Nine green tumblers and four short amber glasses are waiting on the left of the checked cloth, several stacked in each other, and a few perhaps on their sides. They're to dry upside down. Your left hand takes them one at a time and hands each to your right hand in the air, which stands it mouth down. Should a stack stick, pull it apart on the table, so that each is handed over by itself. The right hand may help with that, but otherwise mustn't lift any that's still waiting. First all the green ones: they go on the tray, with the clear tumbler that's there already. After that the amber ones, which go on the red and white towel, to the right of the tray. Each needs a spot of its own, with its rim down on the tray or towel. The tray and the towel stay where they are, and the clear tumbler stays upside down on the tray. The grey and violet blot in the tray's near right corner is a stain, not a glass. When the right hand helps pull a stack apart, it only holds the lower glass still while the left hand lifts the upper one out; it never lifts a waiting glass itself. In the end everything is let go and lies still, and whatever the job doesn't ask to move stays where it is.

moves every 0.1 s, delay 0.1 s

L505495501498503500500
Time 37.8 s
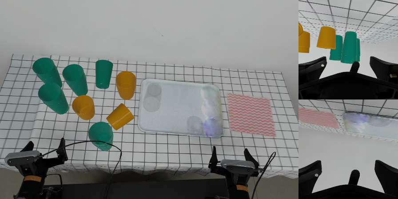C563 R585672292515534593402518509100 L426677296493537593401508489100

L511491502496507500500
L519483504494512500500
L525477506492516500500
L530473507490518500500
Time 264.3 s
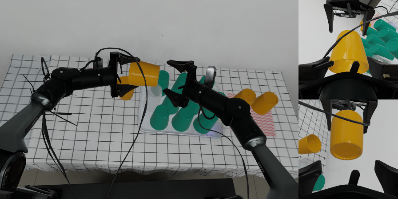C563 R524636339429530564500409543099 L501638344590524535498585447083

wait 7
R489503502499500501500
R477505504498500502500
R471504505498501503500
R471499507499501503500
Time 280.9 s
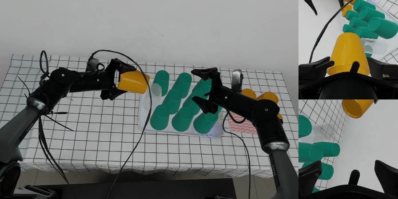C563 R545642337438546563481412544099 L496646343580545539473586456081

R470488500501500512500 L511482499497502486490
R473491501499500511500 L511482499498502487490
R474495502498500510500 L511483498498502488490
R474497502498500510500 L512483498498503488490
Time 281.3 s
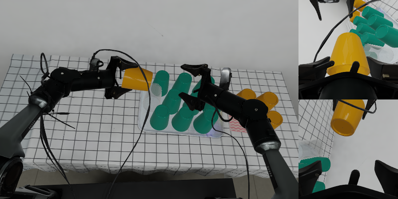C563 R534638338432537564492410543099 L498644344585537538484586452081

R477497502498500509500 L511484497498503489490
R483498501499500507500 L509485497498503490490
R486500501499500504500 L508485497499503491490
R488501501 L508486497500503492490
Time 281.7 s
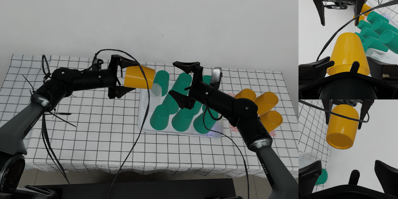C563 R528637339430532563500410544099 L500642344587533537490585449081

R489502500 L508486497500502492490
R490501501 L507486497500502493490
R490500501500500502500 L507487496500503493490
R490499501 L508488495500503493490
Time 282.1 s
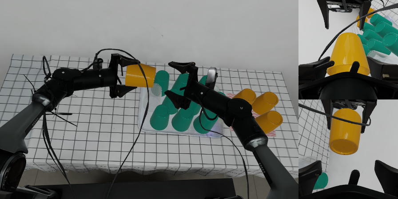C563 R525638339430532563500411545099 L501641345588530537493585448081

R492498501 L508488495500503494490
R495498501 L507488495500503495490
R497498501 L506489494501503495490
R497497500 L506489494501503495490
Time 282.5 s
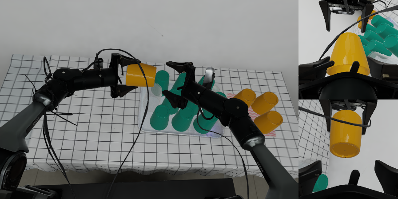C563 R524638339430532564501411546099 L501641345589528537495585447081

R497497500 L506489494501503496490
R498497500 L506489495501503496490
R498497500 L506489494501503496490
R498497500 L506489494501503496490
R498497500 L506490494501503496490
R498497500 L506490494501503496490
R498497500 L506489495501503496490
R498497500 L506489495501503496490
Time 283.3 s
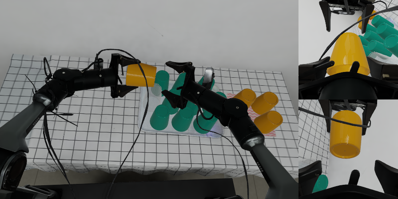C563 R523638339430532564501411545099 L501641345589528537495585447081

R499497500 L506489494501503496490
R499498500 L506489495501503496490
R499498501 L506489495501503496490
R499497501 L505489495501503496490
R499498500 L505489495501503496490
R499497500 L506489495501503496490
R499497500 L506489495501503496490
R499497500 L505489495501503496490
R499497500 L505489494501503496490
R499497500 L506489494501503496490
R499497500 L505489495501503496490
R499498500 L505489495501503496490
L506489495501503496490
L506489495501503496490
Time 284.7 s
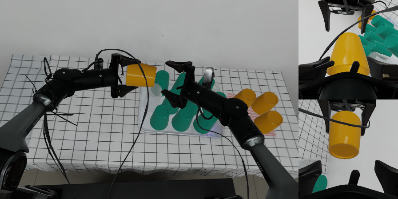C563 R523638340430531564501411545099 L502641345589528537495585447081

L505489494501503496490
R487506504497499503500 L505489494501503496490
R474512508494498505500 L506489494501503496490
R467513509494499505500 L505489495501503496490
R467511509495500503500 L505489495501503496490
R476505507498501502495 L506489494501503496490
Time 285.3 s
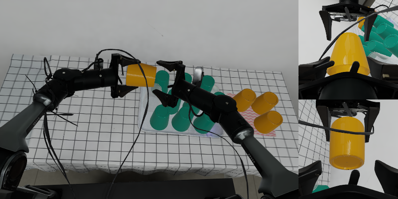C563 R515641342427531561504413550099 L502641345589528537495585447081

R483502505499501501495 L506489494501503496490
R492500503500501500460 L505489495501503496490
R497500502500500500460 L505489495501503496490
R500501501500500500460 L506489494501503496490
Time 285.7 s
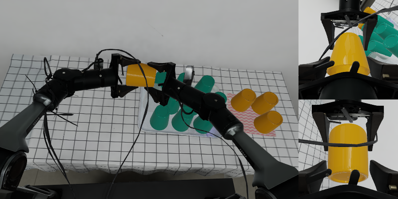C563 R509642343427531560505414551076 L502641345589528537495585447081

R500501501500500500460 L505489494501503496490
R500501501500500500460 L505489494501503496490
R500501501499500500460 L506489494501503496490
L506489494501503496490
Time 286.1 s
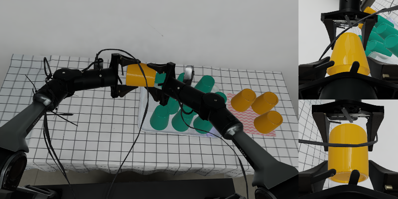C563 R509642343427531560505414551072 L501641345589528537496585447081

L506489494501503496490
L506489494501503496520
L506489494501503496520
L506490494501503496516
R501498499 L503493497
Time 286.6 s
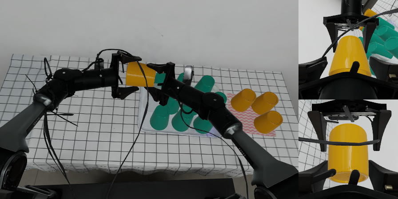C563 R509643343427532560505415552072 L503640344590526536497585447098

R501497499 L500495499
R500497499 L499497500
R500496499 L499497500
R511496498501500500490 L487498502
R522496497502501499490 L475498503
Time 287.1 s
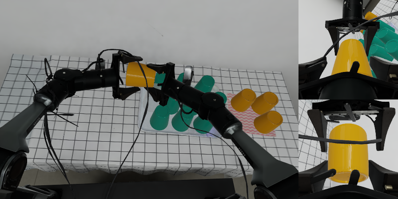C563 R509643344427533560505415552072 L503639343591524534497585447099

R535498496503501494490 L469500502504499506500
R542501493504501489490 L469503500507498512500
R535503492504500489490 L476504499508497513500
R535506491503500487490 L477506496508497514500
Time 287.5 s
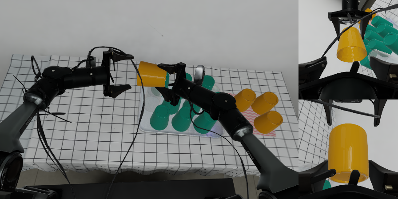C563 R521643344431537563498413549072 L494638344589528536493587451099

R538507491503500486490 L475508495509496516500
R537508492502501486490 L476508496509496516500
R539509492501502486490 L473509495510495517500
R541509492501502485490 L472510494510495518500
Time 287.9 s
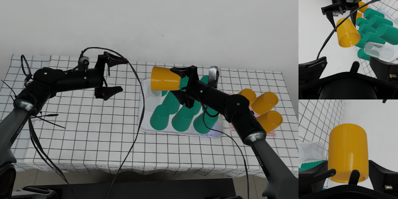C563 R533645342438545564485413547072 L489639341584537540480589460099

R538508492501502486490 L473509494509495516500
R539508492500503485490 L472509493509495517500
R541509491500503484490 L470510492510495518500
R537508492500503486490 L473509493509495517500
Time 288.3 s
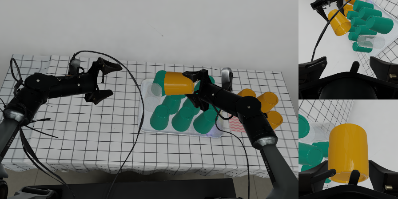C563 R546648340448556565471417548072 L482641336577545545467589468099

R539506492500504485490 L471509492510495517500
R541506491499504484490 L469509490511495518500
R536504491499504486490 L472507492510495516500
R538502491499504485490 L471507491510495517500
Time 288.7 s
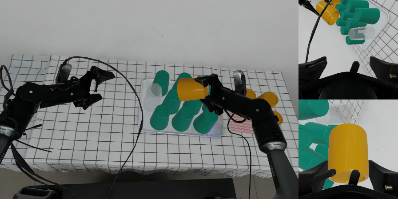C563 R558652337461565565460424551072 L475644332568552551453585476099

R540500492500504484490 L468508490511495519500
R534499493501503486490 L472507492510495516500
R536499494500503485490 L470507491510495517500
R540500494499504483490 L468507490511495519500
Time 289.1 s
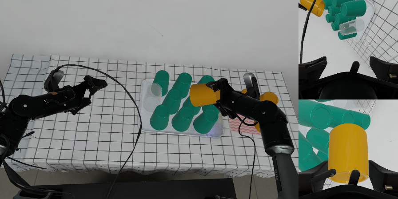C563 R569653335473572564450433555072 L468646327558557558441579483099

R534498495500503486490 L472505492510496516500
R536499495499504485490 L470505491511496517500
R539499495498504483490 L468505489512495518500
R533498496499503486490 L472503492510495516500
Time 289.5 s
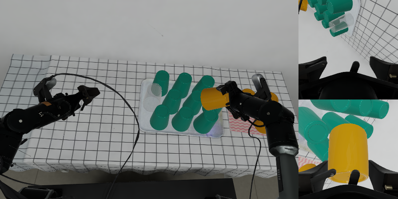C563 R581655333488578562441444559072 L460648322548559565428569490099

R536501496498503485490 L471503492511495517500
R539504497497503484490 L469504490512495518500
R533503498497502486490 L473503492510495514500
R536506498496502485490 L472502491511495516500
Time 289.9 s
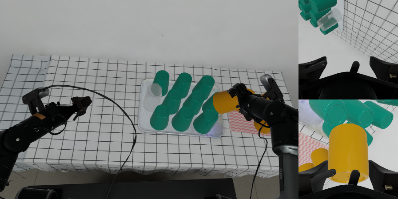C563 R592656331503581558435457562072 L453650318537559572418557495099

R540507498495503483490 L470502489512496518500
R535506499496502486490 L474501491511496515500
R537506499496502485490 L473502490511496516500
R540507500496502483490 L471501488512495518500
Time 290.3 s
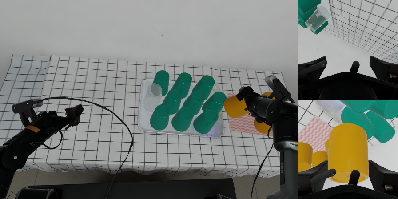C563 R602658330514584553431470566072 L447651314528557577411546498099

R533505501497501485490 L476500491510496516500
R535507501497500484490 L474500490511495517500
R536510501496499483490 L472500488513495518500
R528509501497499486490 L479500491511496514500
